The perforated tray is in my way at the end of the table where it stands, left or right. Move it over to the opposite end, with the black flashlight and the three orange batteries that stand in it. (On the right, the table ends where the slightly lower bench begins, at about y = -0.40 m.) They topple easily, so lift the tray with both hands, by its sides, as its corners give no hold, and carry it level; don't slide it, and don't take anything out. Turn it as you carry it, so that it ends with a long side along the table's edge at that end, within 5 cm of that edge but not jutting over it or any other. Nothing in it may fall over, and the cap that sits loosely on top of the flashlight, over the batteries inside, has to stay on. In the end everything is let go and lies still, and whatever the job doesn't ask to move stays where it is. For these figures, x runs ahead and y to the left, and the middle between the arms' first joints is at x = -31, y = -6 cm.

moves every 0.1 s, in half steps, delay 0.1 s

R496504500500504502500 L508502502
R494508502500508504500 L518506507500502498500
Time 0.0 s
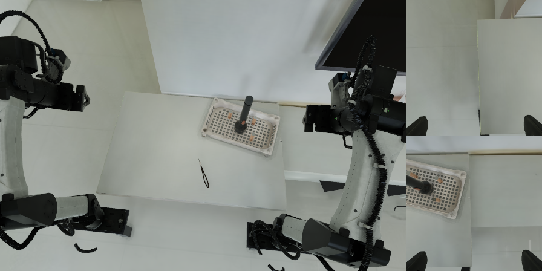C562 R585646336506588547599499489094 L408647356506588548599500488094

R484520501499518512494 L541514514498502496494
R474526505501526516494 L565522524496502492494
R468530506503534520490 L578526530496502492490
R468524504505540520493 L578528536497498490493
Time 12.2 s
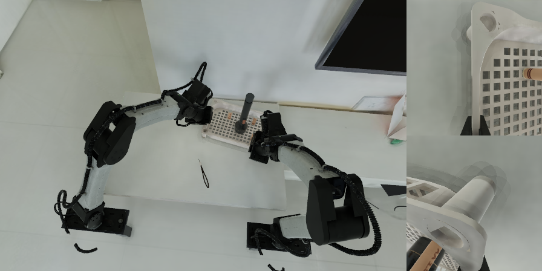C562 R549711346482591537472531409007 L509711378544586526589463473006

R483466509510482499494 L469454484506482492495
R479474509508478498494 L461464476506476492495
R473478513510472497494 L452470469506470492495
R469480520510468497494 L444474469507466490495
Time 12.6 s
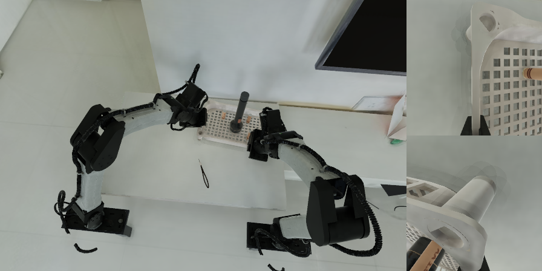C562 R545708345476591534484531406007 L501709372540586532592463485006

R477484521508476496494 L459476484506474492495
R473488524508474498494 L457482484506470492495
R469490524508470498494 L453484477506468494495
R471490522506472498494 L455488477504470494495
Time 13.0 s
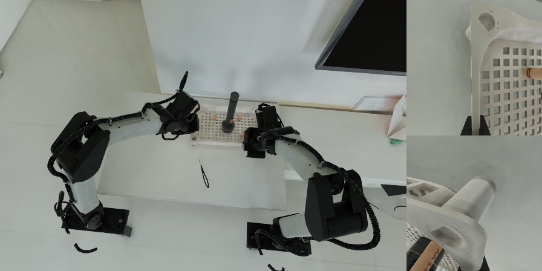C562 R540708347471591531499532405007 L493708366535585539593462499006

R462488526506468500494 L449486473504466496495
R458488528508464498494 L448486469506462494495
R465490522506470500494 L457490474504468496495
R461492524506468500494 L450492469502464496495
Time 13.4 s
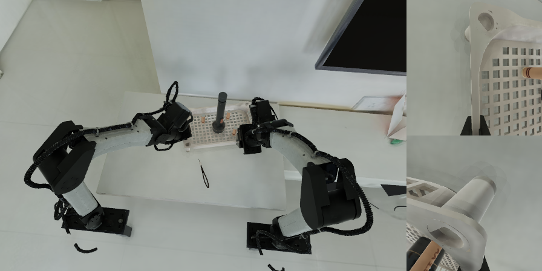C562 R534707350466590526517533407007 L484707360528584546591462515006

R454492525506464500494 L448492465502460498495
R440492531506456500494 L437496452500452498495
R436494530504454500494 L431494448500448498495
R434494530504452500494 L433494448500446500495
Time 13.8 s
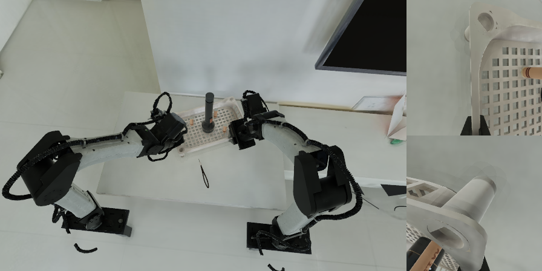C562 R526707354461590519536534413007 L475707354518583552586461533006

R432496530502452500494 L435496446498444500495
R432500528502454500494 L439502448498446500495
R433504524500458500494 L443506451498450500495
R453506513500472502494 L458504464496464500495
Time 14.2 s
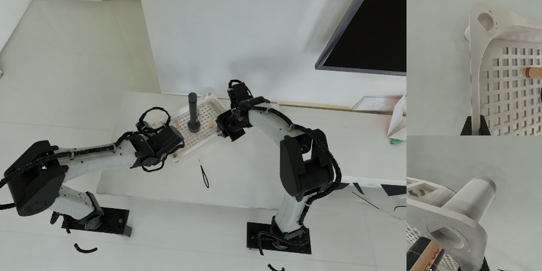C562 R516707360458590510557535426007 L467707346504583556574460553006

R459508510500476502494 L468506470496468498495
R463510510500480502494 L473506474498472498495
R463510514502480502494 L473508476498472498495
R465512510500482502494 L473510478498476500495
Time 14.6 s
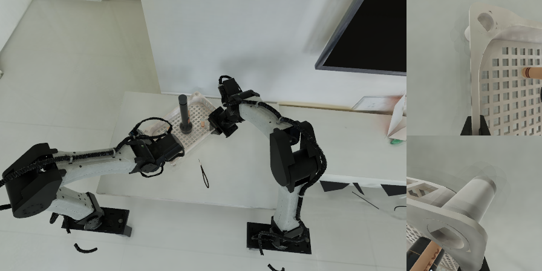C562 R510708362457590505566535433007 L463709343498583556567460562006

R473510509500486502494 L479508481498480500495
R477510509500488502494 L481508485498482498495
R482510507500490502494 L485508487498484500495
R482514505500492502494 L485510487496486500495
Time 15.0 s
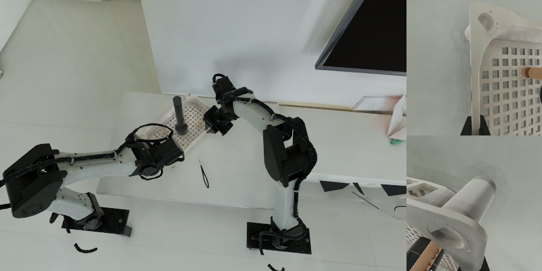C562 R507709363457590502570535438007 L461710341495583556563459566006

R484514505500494502494 L485512489496486502495
R488514503 L486512491496488502495
R490514503 L488512491498490502495
R492514502 L490514493498492502495
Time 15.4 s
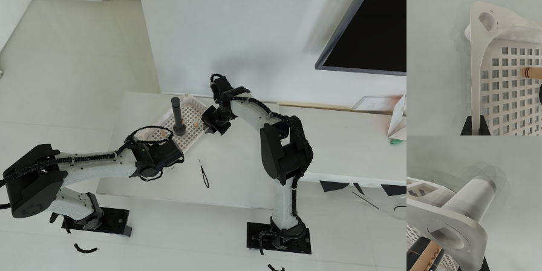C562 R506710363456590500571535439007 L461710340494583555561459568006

R494514504 L490512495498492502495
R496512504 L490510497498492502495
R496510504 L492510498498494504495
R496510504 L492508498498494504495
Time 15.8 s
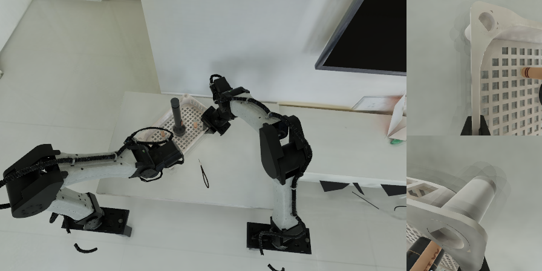C562 R505711363456590500572535439007 L461711340494583555560459568006

R496510504 L492510498498494504495
R496510504 L492508498498494504495
R496508504 L494506498
R498504502 L492504500
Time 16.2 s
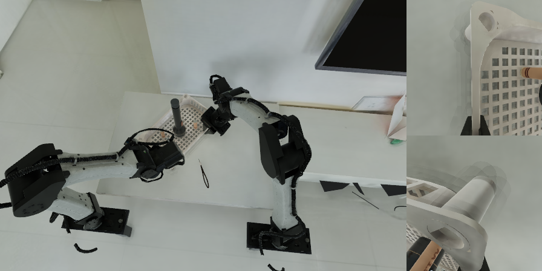C562 R505712363456590499572535440007 L461712339493583555560459569006

L494500500
L494500500
L494500500
L496500498
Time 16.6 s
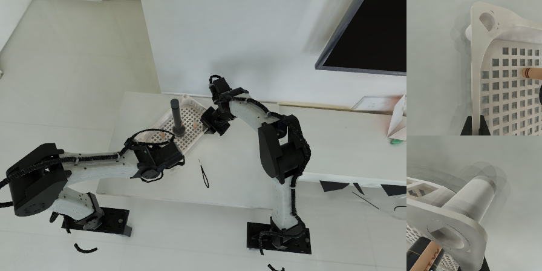C562 R505712363456590500572535440007 L460712339492583555559459570006

L496500498
L496500498
hold
hold
hold
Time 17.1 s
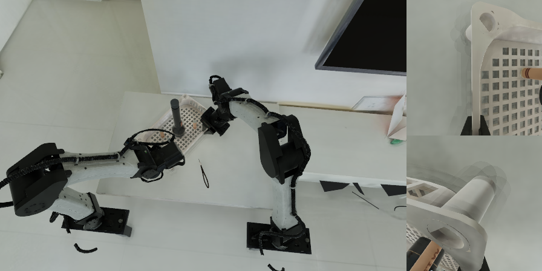C562 R505712363456590500572535440007 L460712339492583555559460570006

hold
R500504500 L500504498
R500508500498500500494 L504508498498502500495
R498512500 L506510498
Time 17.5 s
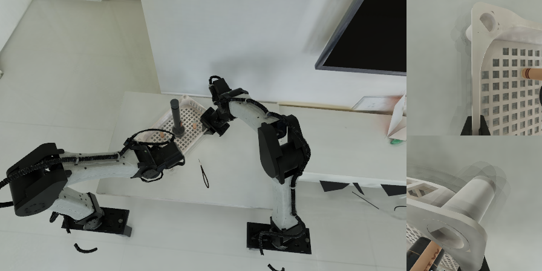C562 R504712363456590499572535440007 L460712339491583555559460570006

R498516500498500502494 L508514498496502498495
R496520498 L508516496496504498495
R496524498 L510518497496504496495
R494524500 L512520497496506496495
